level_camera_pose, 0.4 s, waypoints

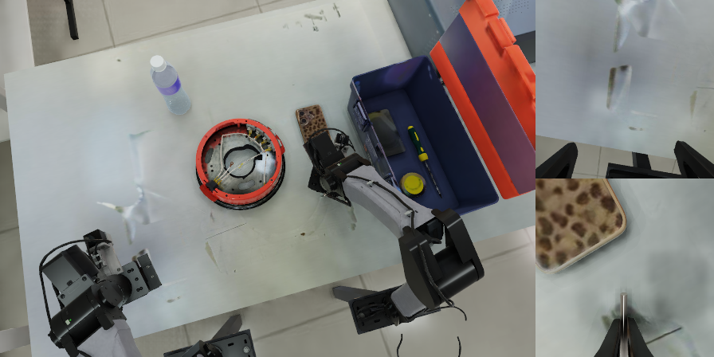R 158 935 233, 6 98 20, 97 0 -26, 8. L -285 787 -8, -10 97 22, 89 -1 45, 89. Camera 949, 0 97 25, 100 0 0
R539734308506598520597500474008 L429697248490597522589499545089

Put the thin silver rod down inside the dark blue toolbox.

R540722308503598519598501479000 L429697248490597522589499545090
